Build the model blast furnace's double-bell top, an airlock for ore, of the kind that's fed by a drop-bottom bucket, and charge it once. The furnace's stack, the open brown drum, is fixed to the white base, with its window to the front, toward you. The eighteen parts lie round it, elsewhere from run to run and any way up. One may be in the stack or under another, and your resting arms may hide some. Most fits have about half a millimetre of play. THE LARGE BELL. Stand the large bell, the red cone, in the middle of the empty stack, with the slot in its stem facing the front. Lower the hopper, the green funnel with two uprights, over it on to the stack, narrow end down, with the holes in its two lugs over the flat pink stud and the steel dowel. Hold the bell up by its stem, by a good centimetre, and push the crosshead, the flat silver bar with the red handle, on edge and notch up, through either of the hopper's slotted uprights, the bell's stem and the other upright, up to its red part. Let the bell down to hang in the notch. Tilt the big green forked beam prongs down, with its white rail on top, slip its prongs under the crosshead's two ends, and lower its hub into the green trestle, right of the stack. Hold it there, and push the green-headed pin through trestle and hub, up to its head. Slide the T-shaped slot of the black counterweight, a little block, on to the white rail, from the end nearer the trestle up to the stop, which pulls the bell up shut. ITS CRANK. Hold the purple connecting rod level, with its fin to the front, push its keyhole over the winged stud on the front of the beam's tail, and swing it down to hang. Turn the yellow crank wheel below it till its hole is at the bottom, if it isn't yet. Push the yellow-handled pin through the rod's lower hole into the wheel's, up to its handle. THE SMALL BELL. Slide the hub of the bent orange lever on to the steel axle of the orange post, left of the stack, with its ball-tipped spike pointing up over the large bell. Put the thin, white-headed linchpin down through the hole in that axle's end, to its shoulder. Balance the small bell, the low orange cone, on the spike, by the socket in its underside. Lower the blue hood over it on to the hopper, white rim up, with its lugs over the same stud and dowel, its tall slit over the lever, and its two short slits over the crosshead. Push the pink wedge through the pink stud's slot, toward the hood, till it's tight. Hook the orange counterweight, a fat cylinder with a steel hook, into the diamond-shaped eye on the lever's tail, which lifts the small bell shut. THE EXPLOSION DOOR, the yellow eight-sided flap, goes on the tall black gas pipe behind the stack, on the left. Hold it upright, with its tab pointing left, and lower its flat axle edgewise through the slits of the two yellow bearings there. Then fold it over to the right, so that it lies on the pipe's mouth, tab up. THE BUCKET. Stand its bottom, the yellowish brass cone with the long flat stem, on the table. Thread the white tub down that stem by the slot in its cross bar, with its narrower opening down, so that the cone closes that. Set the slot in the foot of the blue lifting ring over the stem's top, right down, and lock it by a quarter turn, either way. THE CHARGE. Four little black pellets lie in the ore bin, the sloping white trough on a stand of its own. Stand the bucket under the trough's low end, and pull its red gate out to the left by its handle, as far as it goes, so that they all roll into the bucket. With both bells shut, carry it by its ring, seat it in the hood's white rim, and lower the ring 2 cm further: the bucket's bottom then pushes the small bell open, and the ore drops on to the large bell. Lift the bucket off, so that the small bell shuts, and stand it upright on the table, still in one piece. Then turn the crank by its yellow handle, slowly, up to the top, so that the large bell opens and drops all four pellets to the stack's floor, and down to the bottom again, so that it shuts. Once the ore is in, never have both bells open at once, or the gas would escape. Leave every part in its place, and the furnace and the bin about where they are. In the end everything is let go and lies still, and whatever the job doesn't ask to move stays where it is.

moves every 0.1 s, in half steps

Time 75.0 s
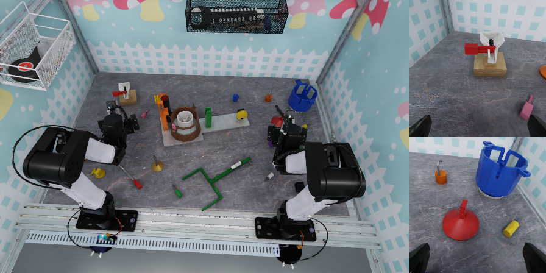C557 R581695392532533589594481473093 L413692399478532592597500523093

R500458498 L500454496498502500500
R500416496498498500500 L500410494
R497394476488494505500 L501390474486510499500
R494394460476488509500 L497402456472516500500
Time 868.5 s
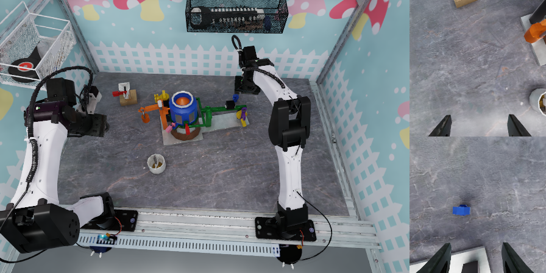C557 R539690433503588548600499495051 L412662363506586550599501485055

R471522522506506498500 L506480492498510494500
R473520522506506498500 L502478494500508494500
R471522520504504500500 L502478496500506496500
R479520515 L506482496502506496500
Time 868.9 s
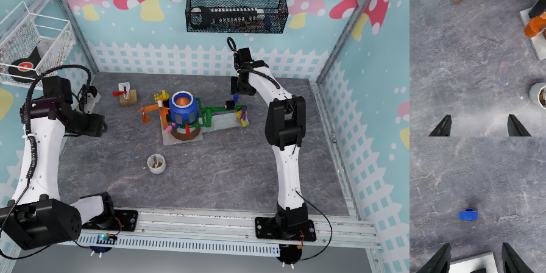C557 R536692435504587549600499493051 L411662363508588547598501483055

R481518511 L508480498502506496500
R483516511 L506482498504504496500
R479516511 L504480500504504496500
R478520509 L504480500504502496500
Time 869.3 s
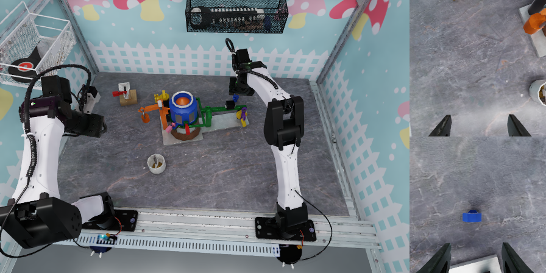C557 R535693436504587549600499493051 L411662362508589545598500481055

R480522507 L506480500504502496500
R482520509 L508482502506502494500
R486518507 L508482502506502494500
R488516507 L508482502506502496500
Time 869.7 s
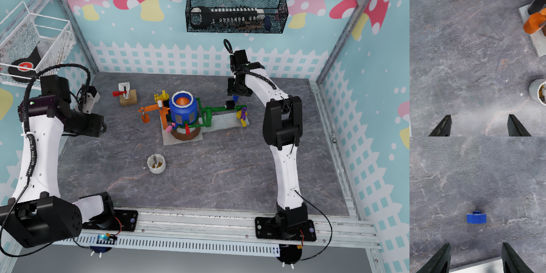C557 R533694436504587550600500493051 L411662362509589545598500481055

R490516505 L508482502506502496500
R490514505 L508482502506502496500
R490514505 L508482502506502496500
R490514505 L508482502506502496500
R490514505 L508482502506502496500
R490514505 L506484502506502496500
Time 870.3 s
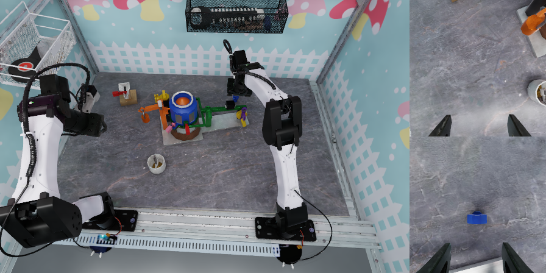C557 R533695436504587550600499493051 L411661362510588546598499481055

R492512504 L504488502
R494506504 L502494500
R498498504 L502496500
R500492504 L502496500
